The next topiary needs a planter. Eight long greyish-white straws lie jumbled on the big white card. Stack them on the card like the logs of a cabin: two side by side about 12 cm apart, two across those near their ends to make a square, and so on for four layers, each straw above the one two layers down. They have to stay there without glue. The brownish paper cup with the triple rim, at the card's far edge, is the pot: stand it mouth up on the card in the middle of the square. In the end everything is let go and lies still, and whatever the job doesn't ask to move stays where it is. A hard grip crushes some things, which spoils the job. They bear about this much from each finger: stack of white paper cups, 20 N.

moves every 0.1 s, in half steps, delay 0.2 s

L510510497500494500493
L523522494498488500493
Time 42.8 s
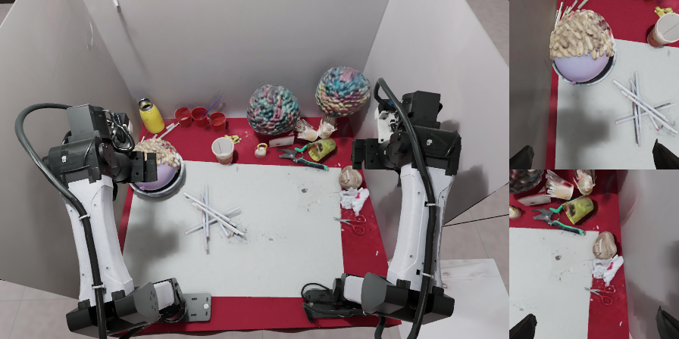C561 R570659348500588548600500500092 L429661340497590544600501506092

L546544489496476498482
L557558480496464498485
L571574474496448498473
L576584470496436498479
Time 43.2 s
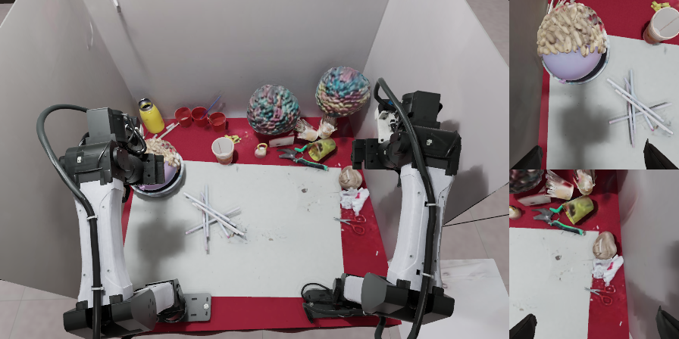C561 R570659348500588548600500500092 L434665340497590543600500507078

L578592472496426498470
L573592474498418498479
L573592478500416498485
L574598482500416500494
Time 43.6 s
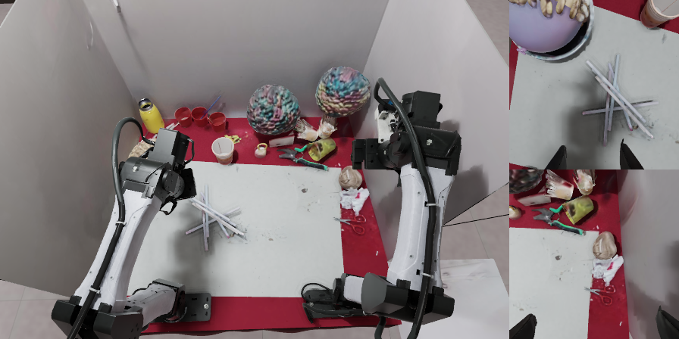C561 R570659348500588548600500500092 L454681335490593535597500526035

L570592484502420500500
L564582485504426500500
L547562489506438499500
L535550492506450499500
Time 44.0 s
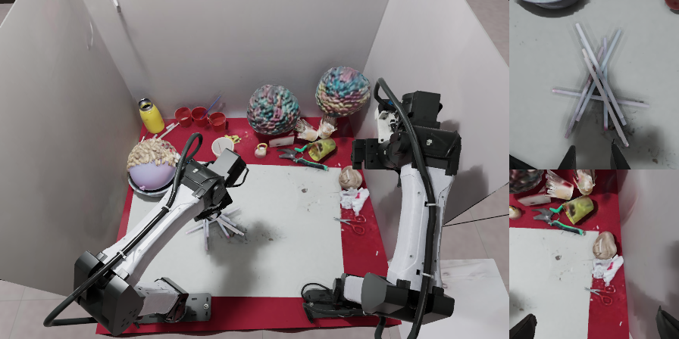C561 R570659348500588548600500500092 L469697331480595526583503555025

L523536494506462501500
L517530494504470502500
L509524495504480502500
L506518499504486502500
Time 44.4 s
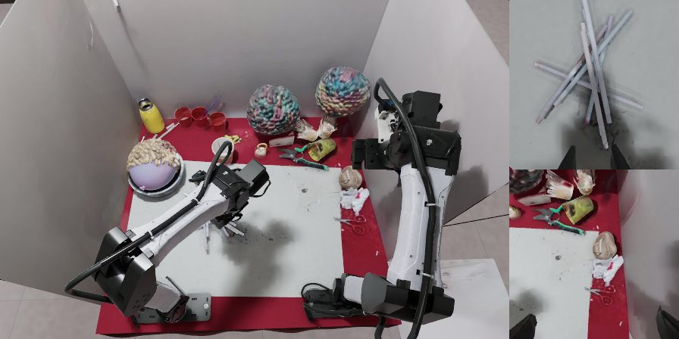C561 R570659348500588548600500500092 L477704329476595521569502572025

L502514498504490504500
L500514498502494504500
L498512500502496504500
L496510500
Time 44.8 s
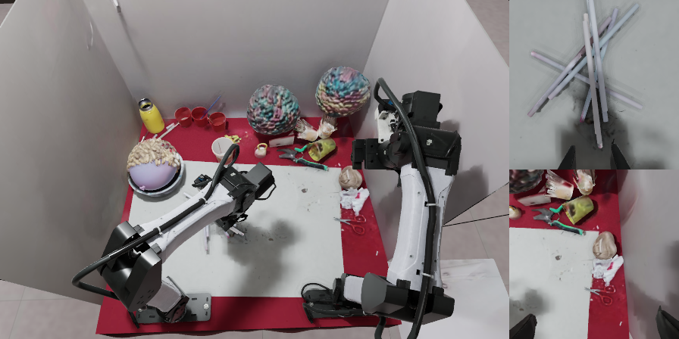C561 R570659348500588548600500500092 L479706329475595520565501576025

L496510498
L496510498
L494510499
L494510499
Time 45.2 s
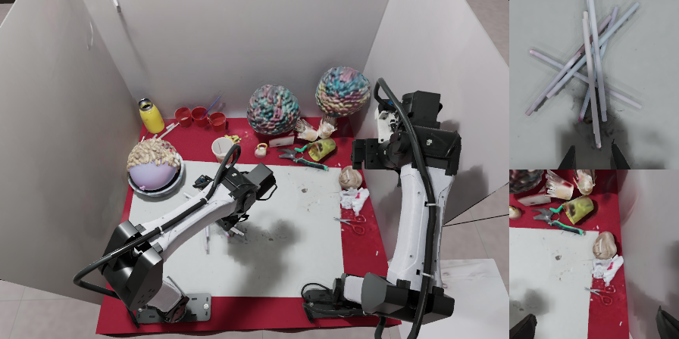C561 R570659348500588548600500500092 L479707329475595520564500577025

L494508499
L492510499
L492508499
L494508499
L492510499
L492508499
L492508499
L492508499
L492508499
L494508499
L494508499
L496506500
L496504500
hold
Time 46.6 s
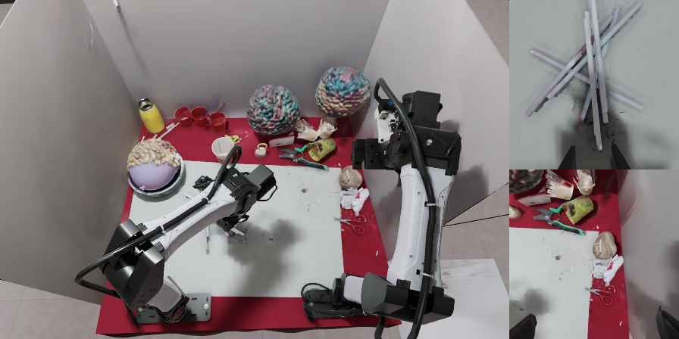C561 R570659348500588548600500500092 L479707328474595520564501577025

hold
hold
hold
hold
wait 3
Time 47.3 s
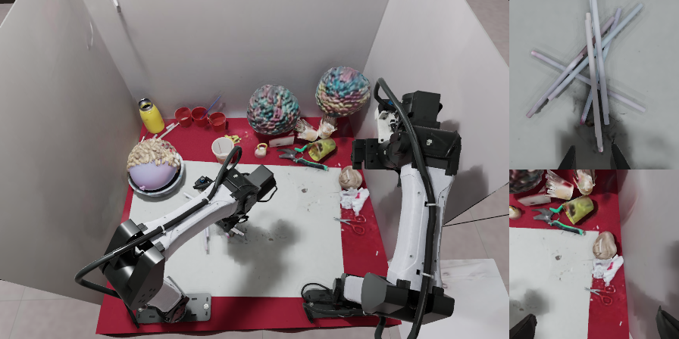C561 R570659348500588548600500500092 L478708328473594520564501577025

L515514492498496496500
L528526485495494493500
L546550471489490487500
L559568462484484482500
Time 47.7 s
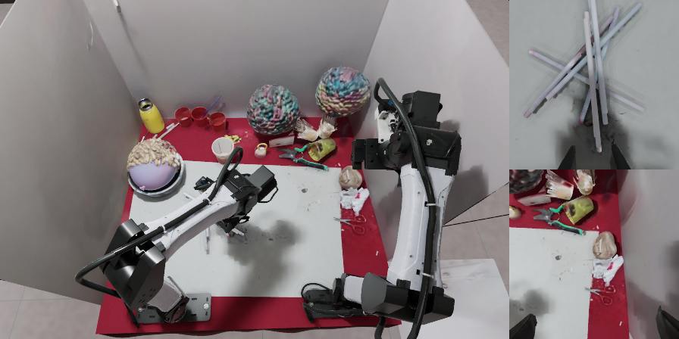C561 R570659348500588548600500500092 L479709328474594521563500577025

L548572463482484480500
L534568470482484482500
L515552477485488486500
L508540485489492491500
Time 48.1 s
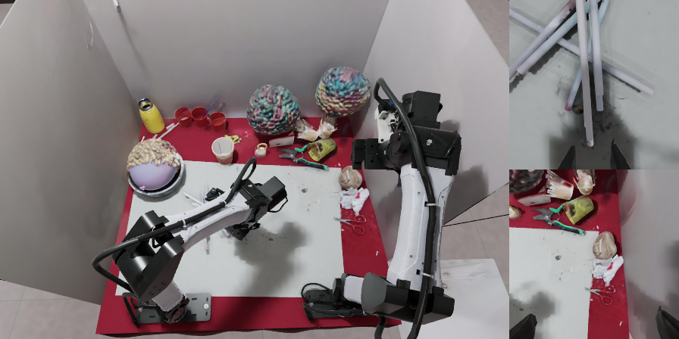C561 R570659348500588548600500500092 L487719325479596516559499580025

L503528490491494493500
L501520492492496495500
L501514494494498495500
L500512496494498495500
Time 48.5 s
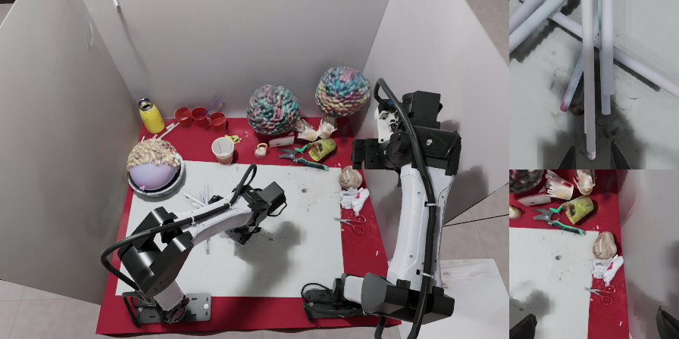C561 R570659348500588548600500500092 L488726323482597513557500582025

L500510496494498497500
L500508496494498497500
L500506496494498497500
L500504496494498495500
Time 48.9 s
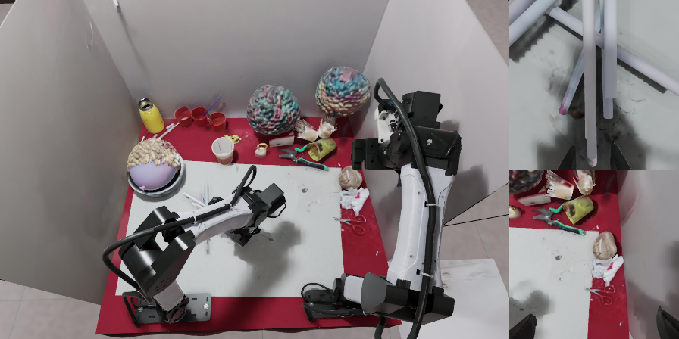C561 R570659348500588548600500500092 L488728323482598513557500582025

L500502496494498495500
L500502496494498495500
L502500498494498495500
L502500498494498495500
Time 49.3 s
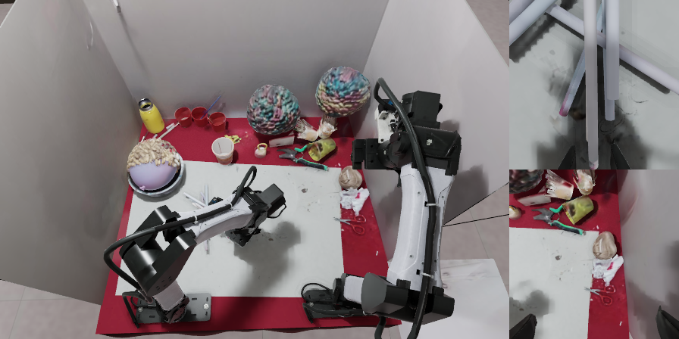C561 R570659348500588548600500500092 L488728323482598512557500582025

L502500498494498495481
L502500498494498495481
L502500498494498495494
hold
L504500496
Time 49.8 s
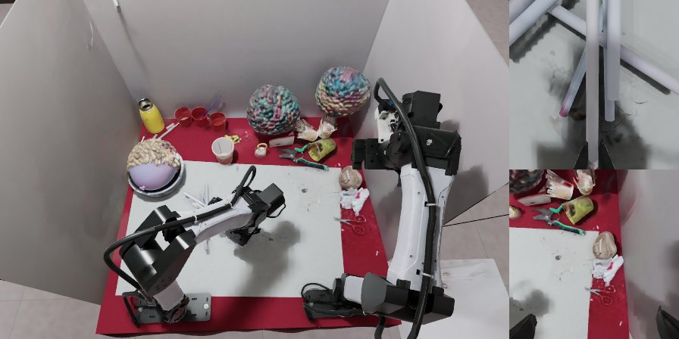C561 R570659348500588548600500500092 L488728323482598512556500583007

L504500496
L506494499
L508486501
L511470505
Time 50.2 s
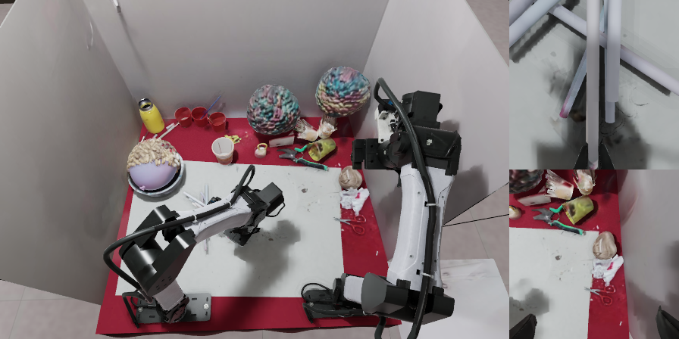C561 R570659348500588548600500500092 L487728323482598511556501583007

L515454510
L517450514504526496500
L517452514507550495500
L515454508506570497500
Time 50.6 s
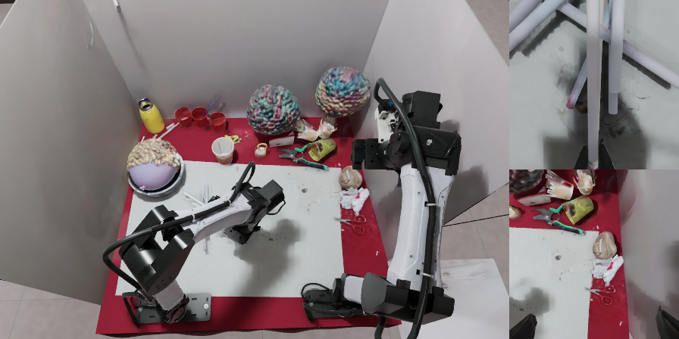C561 R570659348500588548600500500092 L488725323482598508556503583007

L520452504506584497500
L522460498506590497500
L523466494506594499500
L523474491506594499500
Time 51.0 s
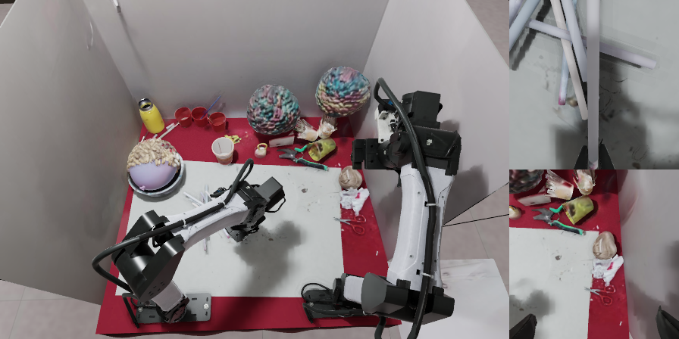C561 R570659348500588548600500500092 L490721323487598512578502563007

L522482486504596500500
L522488482504596500500
L522488482504596500500
L524492481504596500500
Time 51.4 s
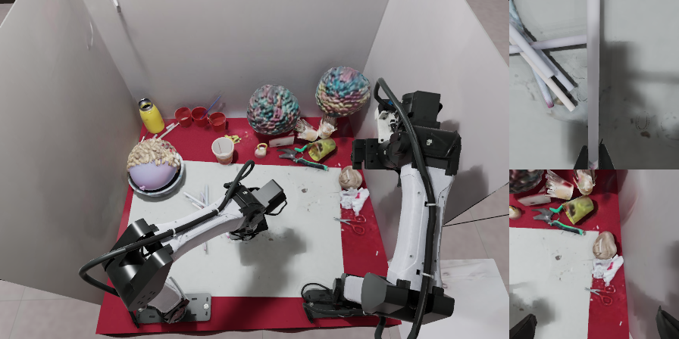C561 R570659348500588548600500500092 L493718322495598517597500524007

L524492481504596498500
L524496481504598498500
L524498481504598498500
L524502483506598499500
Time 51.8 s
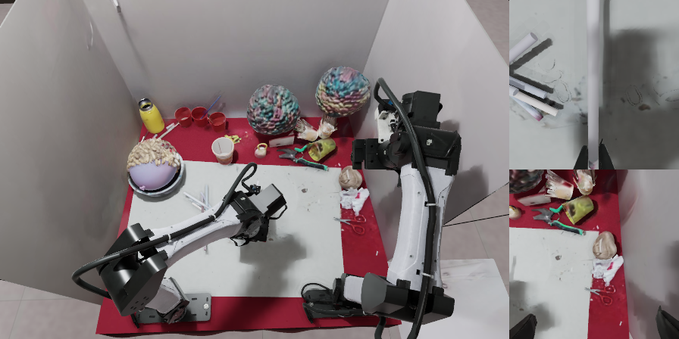C561 R570659348500588548600500500092 L496719320504599517598500480007

L522504480506598499500
L520506482504598496500
L520506484504598496500
L518508486504598496500
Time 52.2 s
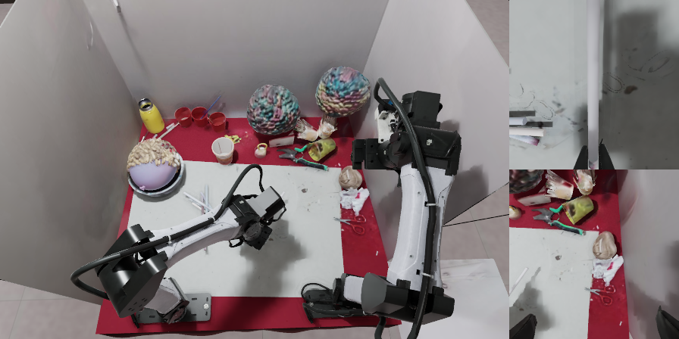C561 R570659348500588548600500500092 L499721319510599514583500444007

L513514487504596496500
L509520491502596498500
L505524491502596498500
L505526491502586498500
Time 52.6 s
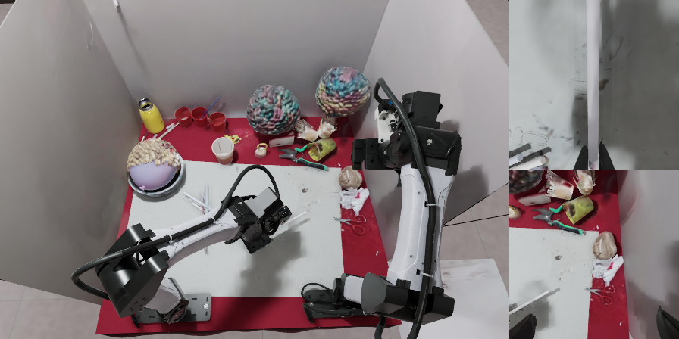C561 R570659348500588548600500500092 L502723317517598508544499410007

L505526492502578496500
L501524490502554496500
L498522486500534498500
L497514488500518498500
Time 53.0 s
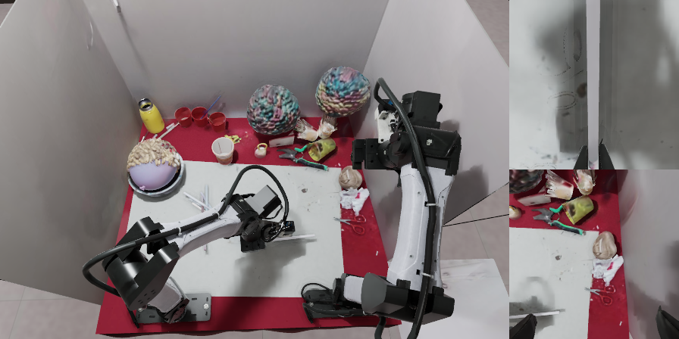C561 R570659348500588548600500500092 L502727316519598501507499400007

L501510492500512498500
L503508494500508498500
L502508496
L502506496
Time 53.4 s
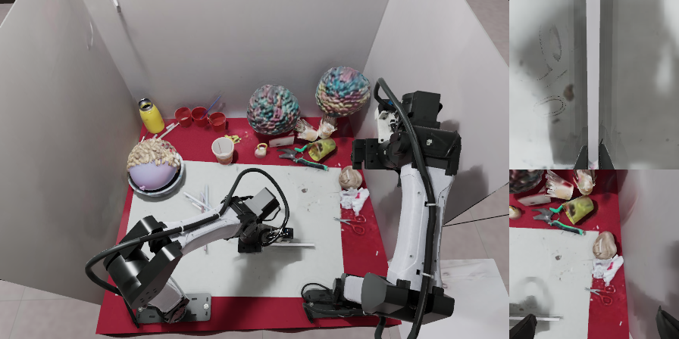C561 R570659348500588548600500500092 L501730315519598499497500400007

L502504496
L502502496
L502502496
L502502496
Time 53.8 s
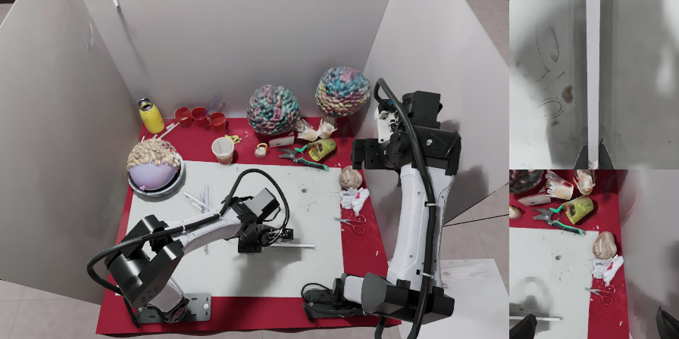C561 R570659348500588548600500500092 L501730315519598499496500400007

L502500496
L502500496
hold
hold
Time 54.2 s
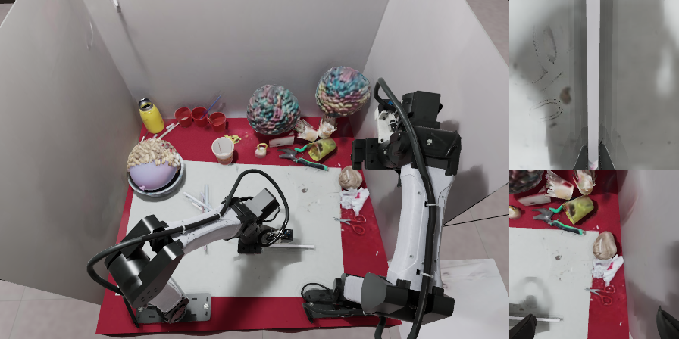C561 R570659348500588548600500500092 L501731315519598499495499400007

L502504498
L502508498
L500510498
L500510496
L500506498500500500536
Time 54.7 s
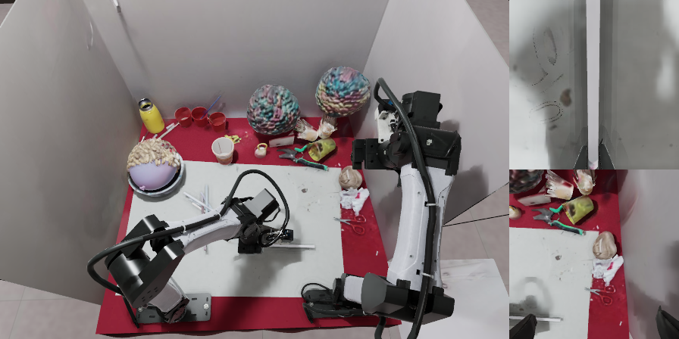C561 R570659348500588548600500500092 L501731315520598499495500400007

L500502498500500500536
L500500498500500500518
hold
hold
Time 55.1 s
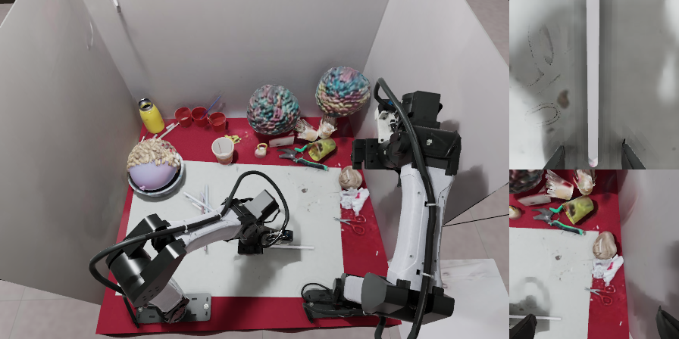C561 R570659348500588548600500500092 L501732315520598499495500400042

hold
L502494500
L504488500
L508474503
L509460507
L516438516504484496500
L522422521509470493500
L516418522511446491500
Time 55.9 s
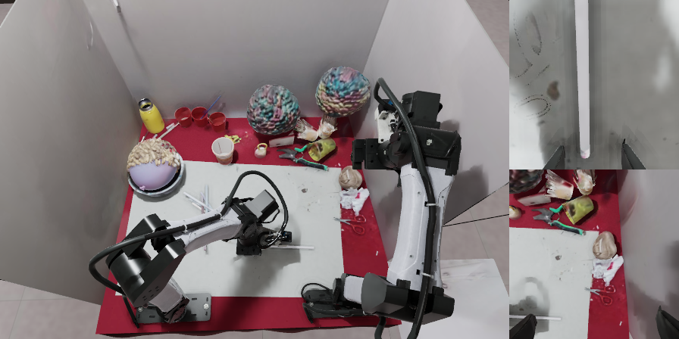C561 R570659348500588548600500500092 L500731313517599496496496400042

L509420525515428494500
L495428530515416496500
L486432535515408496500
L479436540517406496500
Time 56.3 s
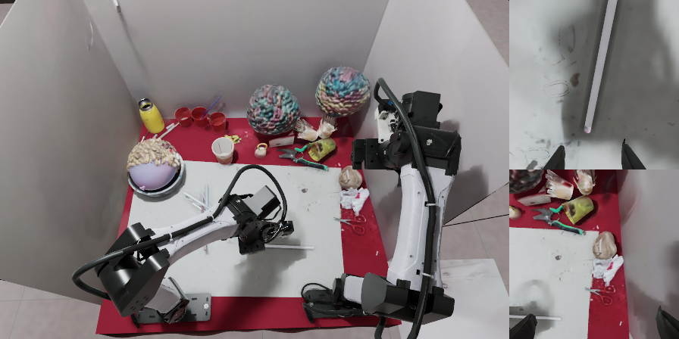C561 R570659348500588548600500500092 L501722314518598501518498402042

L475438544517404496500
L471444547516404498493
L466448551517404496493
L464452552519402496494
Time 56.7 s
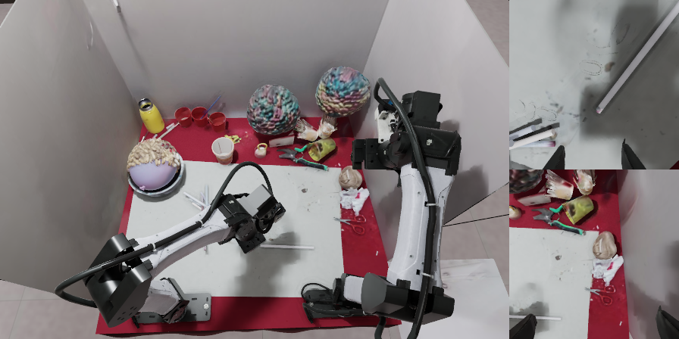C561 R570659348500588548600500500092 L497717316515598511557501418040

L458452554519402496500
L458454556521402496495
L457456558521402496500
L457460558520402498495
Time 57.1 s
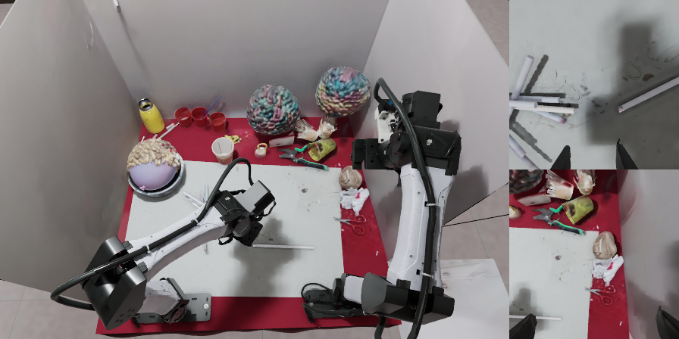C561 R570659348500588548600500500092 L491714321506598518587504450032

L455464557520402498500
L454472555520404500500
L452476553518404502500
L454476553518404502500
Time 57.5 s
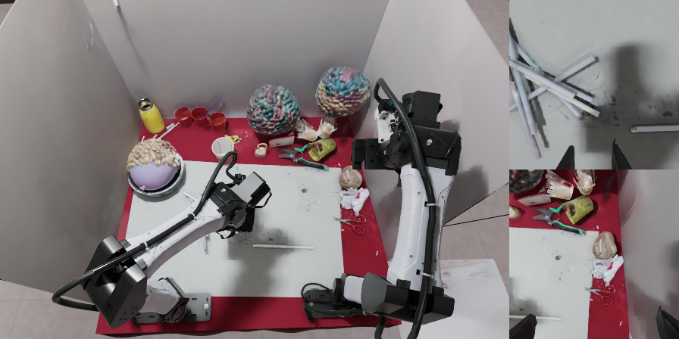C561 R570659348500588548600500500092 L486711326498597523599505488027

L454476555520404502500
L454478553520404502500
L452478551520404502500
L454480549520412502500
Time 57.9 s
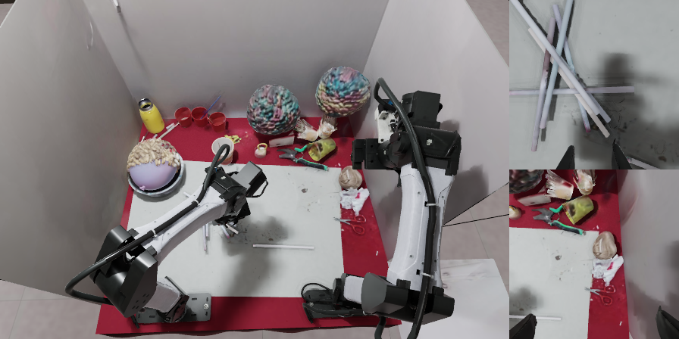C561 R570659348500588548600500500092 L479711331487597522594506533027

L459480546520418502500
L465480540518436504500
L472480535516450504500
L477480530513468506500
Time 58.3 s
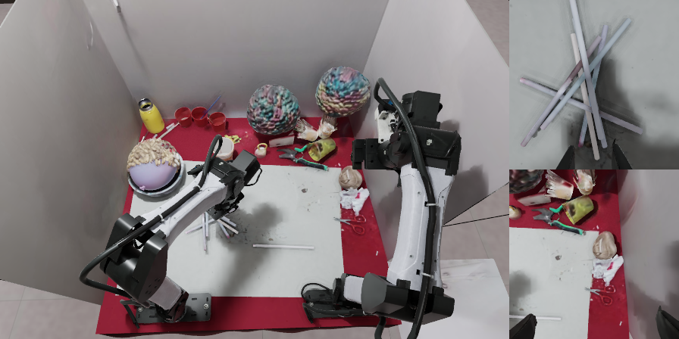C561 R570659348500588548600500500092 L473711337477596517569504573027

L479480526513480506500
L481480522511488507500
L484482520509492507500
L486482521509494507500
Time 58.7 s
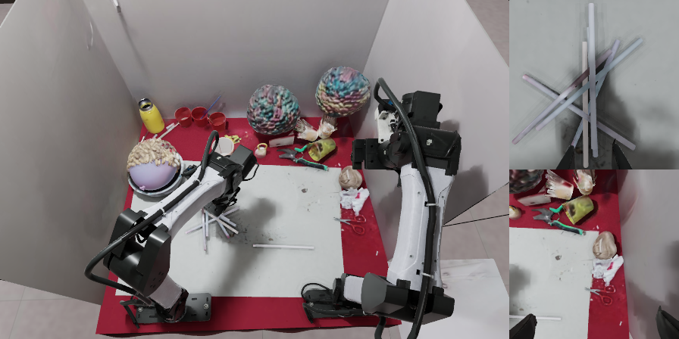C561 R570659348500588548600500500092 L471710338475596515557502582027

L486482521509494507500
L488482519509496507500
L488482519509496507500
L488482519509496507500
L488482519509496507500
L488482519509496507500
L490484515508496505500
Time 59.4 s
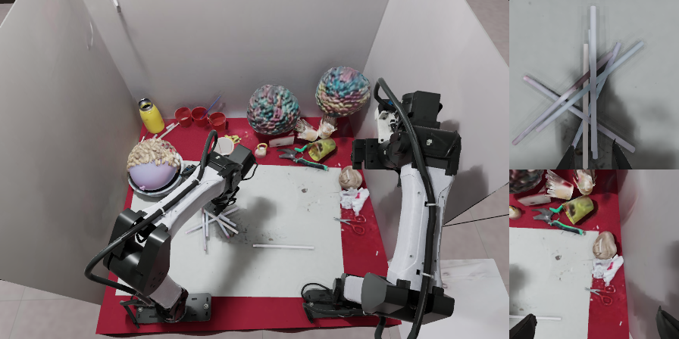C561 R570659348500588548600500500092 L470710339475596515557502582027

L493490509506496505500
L496494504
L498496502
hold
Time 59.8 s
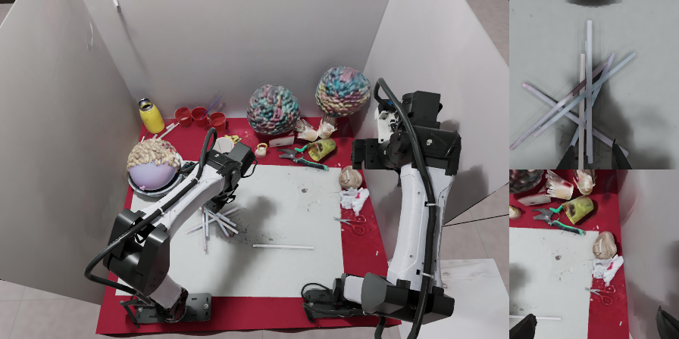C561 R570659348500588548600500500092 L469708341472594518555500583027

hold
hold
hold
hold
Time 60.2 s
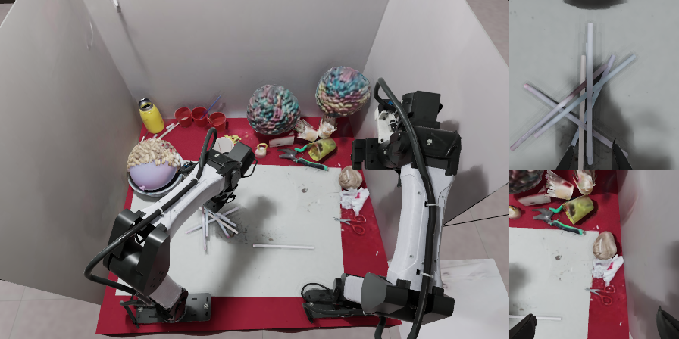C561 R570659348500588548600500500092 L469708341472594518555500584027

hold
L498518498495500493500
L498536496491502487500
L495564489482502478500
L496588477473506471500
L499586474473508473500
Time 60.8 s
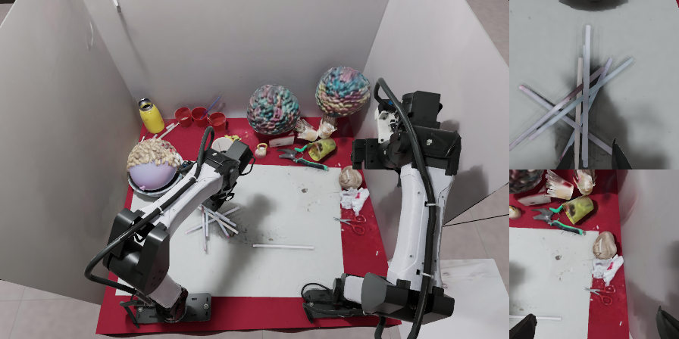C561 R570659348500588548600500500092 L468710343474595519553498585027

L503576472475510475500
L507558477482510482500
L506548479487510489500
L506538481491508493500
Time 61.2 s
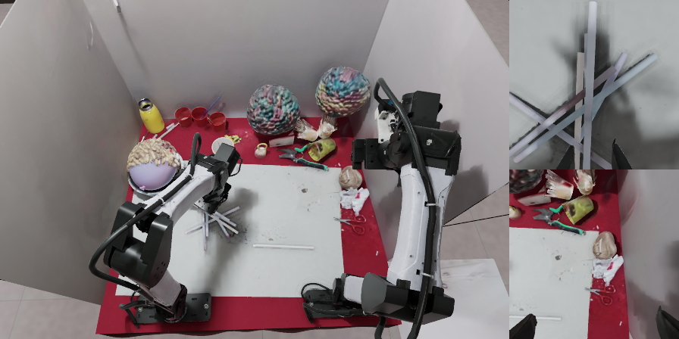C561 R570659348500588548600500500092 L466721342485598510552499585027

L502534480491506495500
L502528482492506495500
L502526482492506495500
L500522482492504495500
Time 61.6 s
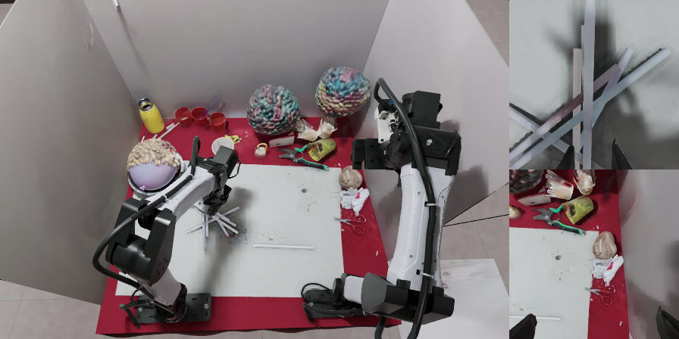C561 R570659348500588548600500500092 L467724342487599509553500585027

L500522484492504495500
L500520484492504495500
L502520482492504495500
L502518482494504495500
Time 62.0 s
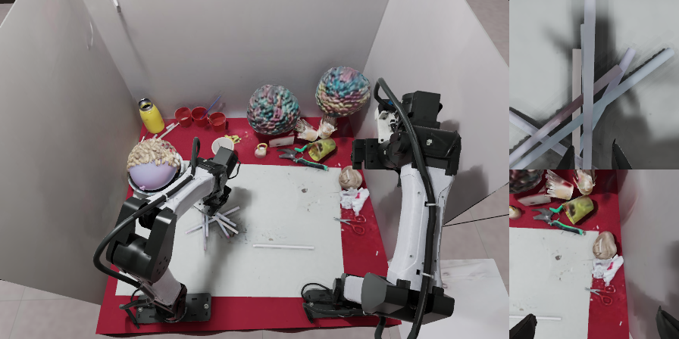C561 R570659348500588548600500500092 L467725342487599509554500584027

L502518482494504495500
L502516482494504495500
L502514484494504495500
L502514484494504495500
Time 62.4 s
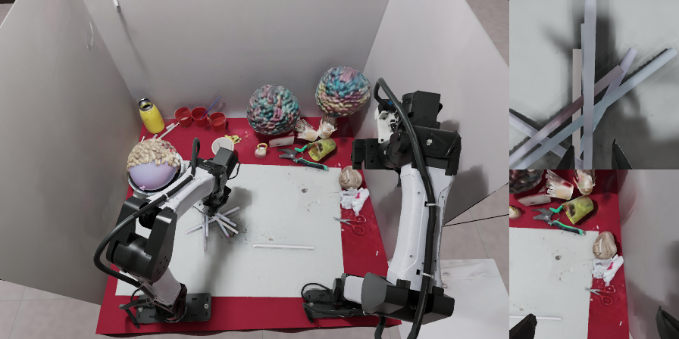C561 R570659348500588548600500500092 L467726342487599508554500584027

L502514484494504495500
L502514484494504495500
L502514484494504495500
L501510488494504495500
L503506492
L502502496
